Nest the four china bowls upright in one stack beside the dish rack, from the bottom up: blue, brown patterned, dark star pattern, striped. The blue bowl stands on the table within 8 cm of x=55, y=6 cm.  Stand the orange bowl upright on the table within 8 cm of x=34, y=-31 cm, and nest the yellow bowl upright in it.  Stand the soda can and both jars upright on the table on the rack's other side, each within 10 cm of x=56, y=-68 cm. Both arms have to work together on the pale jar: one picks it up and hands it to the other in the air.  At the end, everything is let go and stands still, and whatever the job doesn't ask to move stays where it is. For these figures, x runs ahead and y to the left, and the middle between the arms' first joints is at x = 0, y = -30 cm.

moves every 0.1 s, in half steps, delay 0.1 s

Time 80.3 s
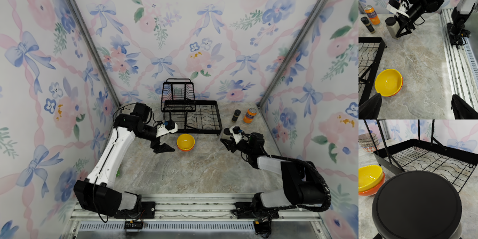C552 R570693373440533573578504563053 L494649338581558502500503400085

R647498624516576500490 L499504496492500499500
R651484632520578499490 L500502497
R655474636524578498490
R651478629524578498490
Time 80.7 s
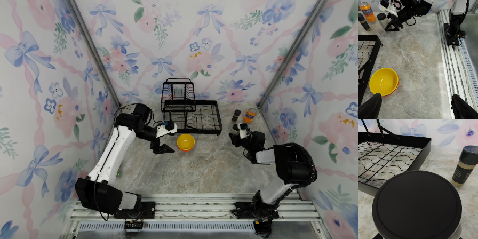C552 R591703388470537588595504531053 L494650337582558499500498400085

R649484620521576497490
R626482594520564499490
R605476576520554499490
R572464549520536499490
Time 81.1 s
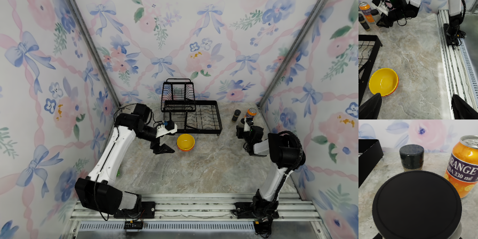C552 R609708404501536593600500499053 L494650337582558499500498400085

R544458533518524500490
R528456523518514500490
R521456521518510500490
R518454521518508500490
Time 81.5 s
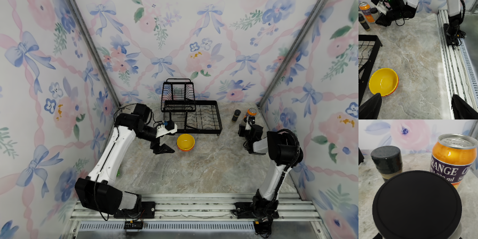C552 R614709406510536593599499490053 L494650337582558499500498400085

R518456521518506500490
R514460519516506500490
R510472512511504498490
R505488506
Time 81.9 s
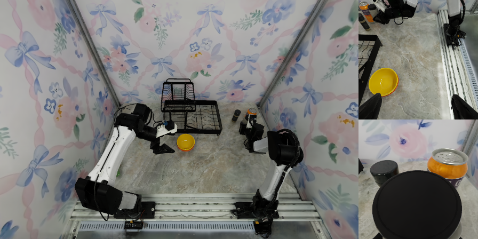C552 R616704408512530595599500487053 L494650337582558499500498400085

hold
R499504498
R499506498
R499504498
R499504498
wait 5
R499518498
R499534498
